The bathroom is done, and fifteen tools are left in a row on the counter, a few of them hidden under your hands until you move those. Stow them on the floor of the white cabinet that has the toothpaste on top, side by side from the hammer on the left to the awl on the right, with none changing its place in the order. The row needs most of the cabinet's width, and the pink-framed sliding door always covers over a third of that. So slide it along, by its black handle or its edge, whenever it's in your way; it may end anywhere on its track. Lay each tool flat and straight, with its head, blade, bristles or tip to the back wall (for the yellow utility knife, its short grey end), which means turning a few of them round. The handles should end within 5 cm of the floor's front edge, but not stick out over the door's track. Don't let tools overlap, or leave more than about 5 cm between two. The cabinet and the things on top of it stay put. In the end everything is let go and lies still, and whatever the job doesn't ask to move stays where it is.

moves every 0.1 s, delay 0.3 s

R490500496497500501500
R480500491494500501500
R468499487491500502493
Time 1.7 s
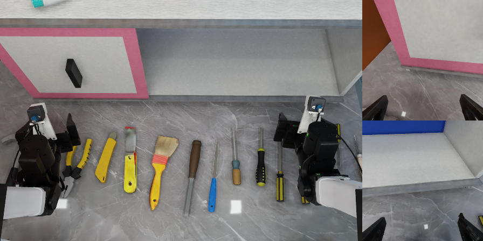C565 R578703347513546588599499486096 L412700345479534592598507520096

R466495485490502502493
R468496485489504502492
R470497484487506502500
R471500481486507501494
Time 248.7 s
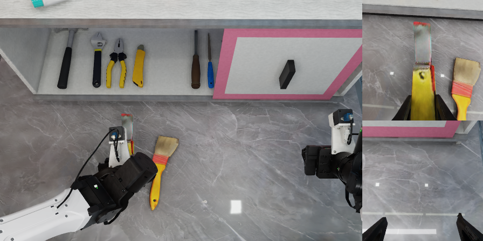C565 R584692317500582557600500500093 L464703319497573568600498506032

L504498500498502500490
L505496502
L507495503
L506495503
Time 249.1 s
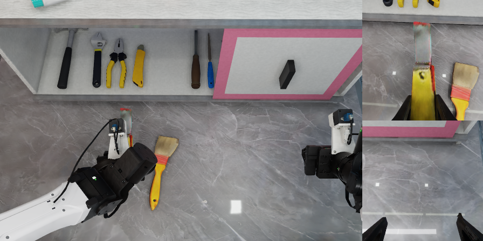C565 R584692317500582557600500500093 L463700321496574567600501505032

L505496503
L502499502
hold
hold
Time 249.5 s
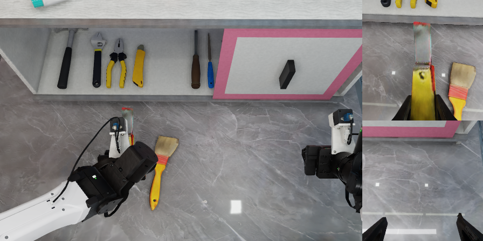C565 R584692317500582557600500500093 L465699321497574567600500504032

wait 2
L503501511
L505500521
L508500532500501500490
L511498537
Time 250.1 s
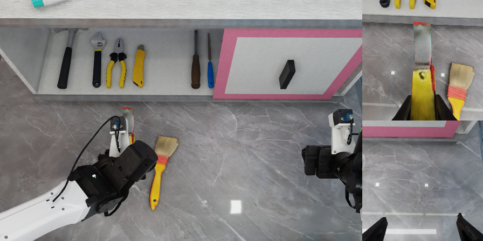C565 R584692317500582557600500500093 L465699321498575567600500504032

L513498540501504499490
L514498541502504499490
L515498540502504499490
L515498540501504499490
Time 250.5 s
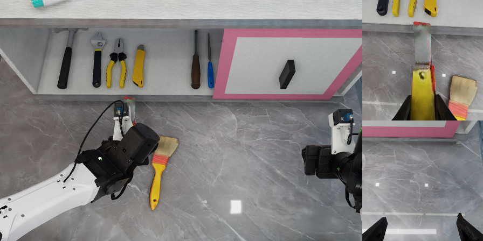C565 R584692317500582557600500500093 L466699331496575566600501505032

L515498540501504499490
L513498541501504499490
L513500540501504499490
L513501539501504499490
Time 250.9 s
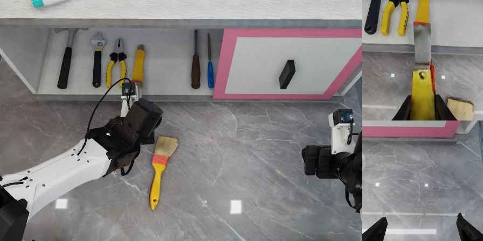C565 R584692317500582557600500500093 L470699346498575566600500503032

L513501539501503499490
L513501539501503500490
L513500539500503500490
L512502538499503500490
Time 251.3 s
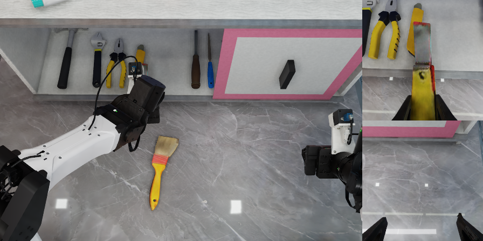C565 R584692317500582557600500500093 L473699357499575566600500502032

L510504536498503501490
L509506533498503501490
L508509529498503501490
L507511526498503501490
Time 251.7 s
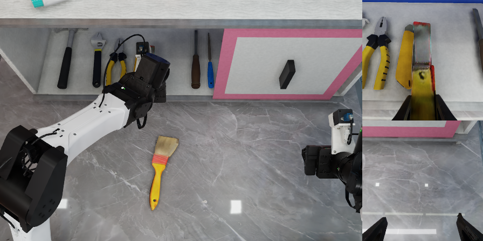C565 R584692317500582557600500500093 L477697372501573568600499500032

L505510515497503501490
L504514512497502501490
L504516510498502501490
L504515510
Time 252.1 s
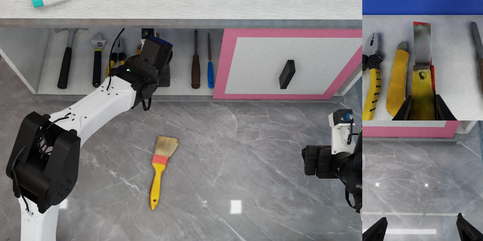C565 R584692317500582557600500500093 L479698383502573568600499499032

L503517507
L503516506
L503513507
L504511507
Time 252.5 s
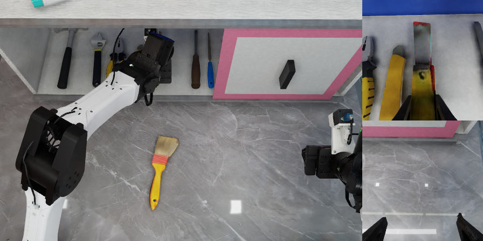C565 R584692317500582557600500500093 L480702386501575567600500497032

L504510507
L503510507
L503510507
L503509506
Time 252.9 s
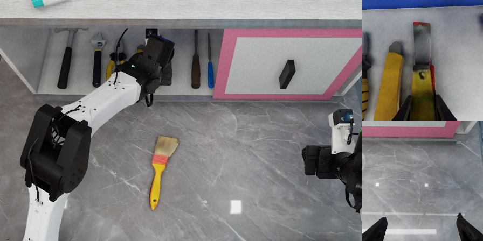C565 R584692317500582557600500500093 L480705386501575566600501497032

L503507505
L503505504
L503504503
L503505503
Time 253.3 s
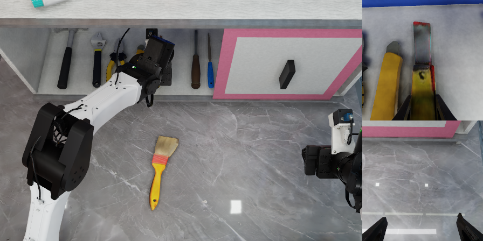C565 R584692317500582557600500500093 L480706387501575566600501497032

L503505503
L503505502
L502504501
L501502500
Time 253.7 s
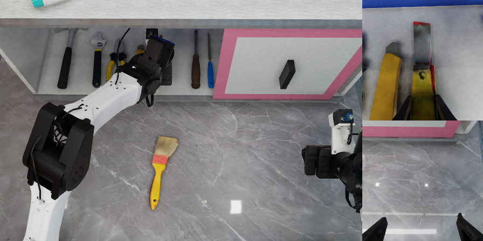C565 R584692317500582557600500500093 L480707388502574567600500497032

hold
hold
hold
L500501499499500500514
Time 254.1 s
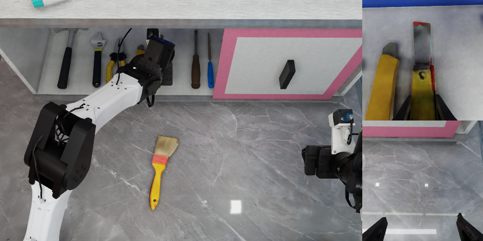C565 R584692317500582557600500500093 L481707388502574567600500497032

L500501499499500500513
L500501499499500500511
hold
hold
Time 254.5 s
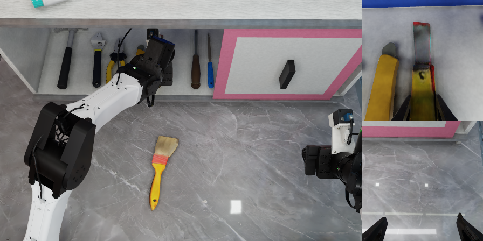C565 R584692317500582557600500500093 L481707388503574567600500497039

hold
L500489500501499499500
L500478501503499498500
L500462499506499496500
L501447497509500495500
L500445483509500495500
L500447468509500495500
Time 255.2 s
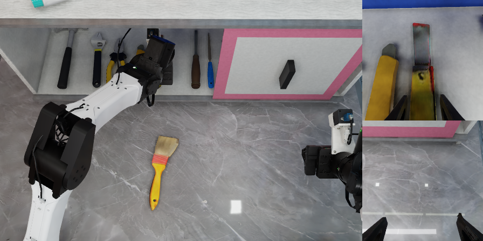C565 R584692317500582557600500500093 L481707388503574567600499497044

L500460469507499496500
L503473466505499497500
L502481463505498498500
L497487468503497499500
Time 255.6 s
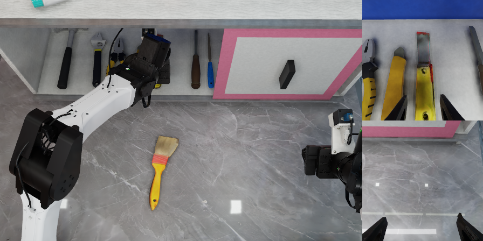C565 R584692317500582557600500500093 L480697384505571570600497496044

L497485467504497498500
L498482467506497497500
L496486458506498498500
L497488456506499499500
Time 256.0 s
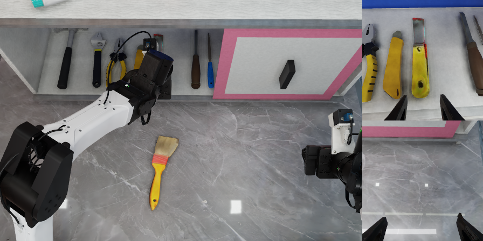C565 R584692317500582557600500500093 L481697372507572569600497494044

L500489458507500499500
L499491460507500498500
L498494460506500498500
L497495460506499498500
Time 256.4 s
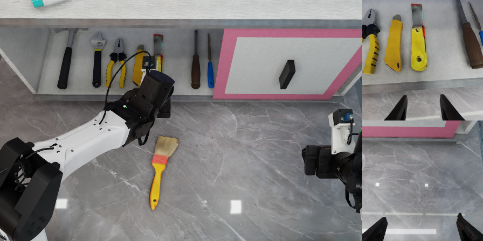C565 R584692317500582557600500500093 L481698359507572569600497492044

L498495460506499498500
L498495460506499498500
L497496460506499498500
L496497461505498498500
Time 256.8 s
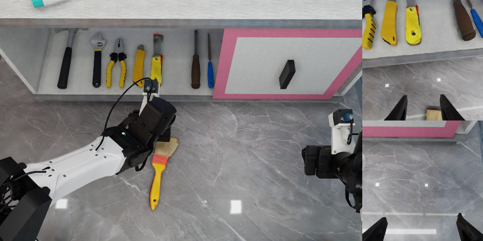C565 R584692317500582557600500500093 L482701343510571570599498487044

L495498460505498498500
L495500460505498498500
L494501460505498499500
L493501461505498499500
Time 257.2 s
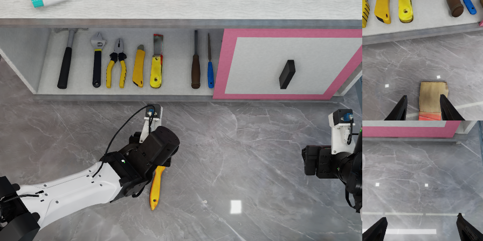C565 R584692317500582557600500500093 L483704331512571570599499484044

L493504466505497499500
L491507471505497499500
L490504483504496498500
L490506489504495498500
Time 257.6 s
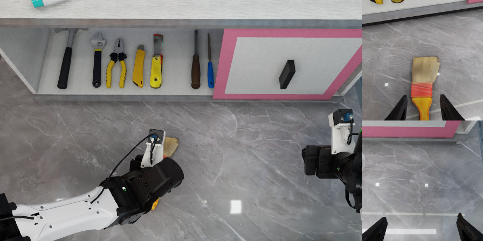C565 R584692317500582557600500500093 L484707317515570570598500479044

L493507493504495498500
L493507494504496498500
L492512495503496500500
L491512497503496500500
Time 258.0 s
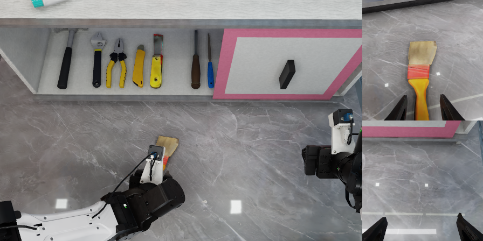C565 R584692317500582557600500500093 L484710310515570570598500479044

L491511498503497500500
L492509498504497500500
L492507499504497500500
L492507500503497501500
